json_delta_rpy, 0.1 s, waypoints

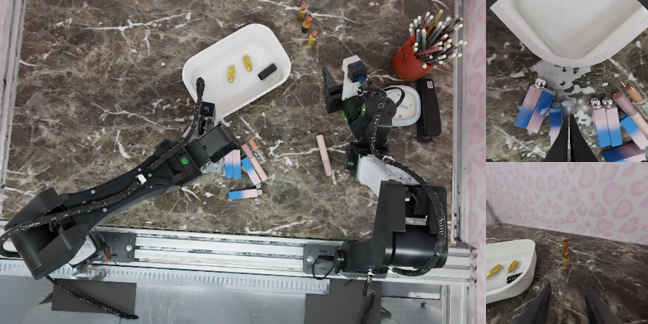R 443 -244 99, 88 37 -29, 38 -92 -1, 43. L 249 41 41, 30 -8 -95, -12 -99 4, 3. Camera 130 -51 998, 10 0 -100, 6 -100 0

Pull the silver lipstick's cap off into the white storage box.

{"right": {"position": {"x": 0.6, "y": -0.5, "z": 0.8}, "rotation": {"roll": -0.3, "pitch": -0.3, "yaw": 0.1}, "grip": 0.47}, "left": {"position": {"x": -3.6, "y": -6.5, "z": -6.0}, "rotation": {"roll": 1.1, "pitch": 0.8, "yaw": 0.0}}}
